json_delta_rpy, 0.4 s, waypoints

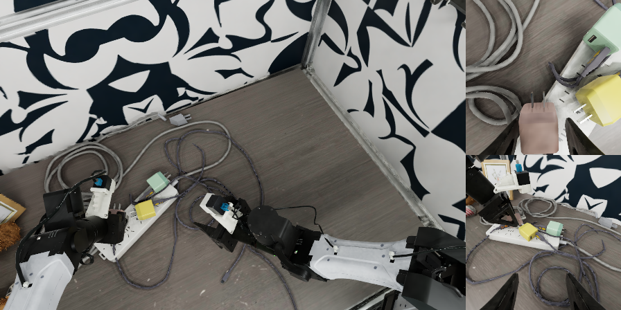R 378 -37 118, 75 57 -33, 60 -80 0, 56. L 487 168 56, 40 -26 -88, -53 -85 1, 56. Camera 164 -9 776, 43 -20 -88, -45 -89 -1

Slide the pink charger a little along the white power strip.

{"right": {"position": {"x": 0.0, "y": 0.1, "z": 0.2}, "rotation": {"roll": 0.0, "pitch": 0.1, "yaw": 0.0}, "grip": 0.60}, "left": {"position": {"x": -7.6, "y": 11.4, "z": 60.5}, "rotation": {"roll": -4.0, "pitch": -4.0, "yaw": -4.4}, "grip": 0.61}}
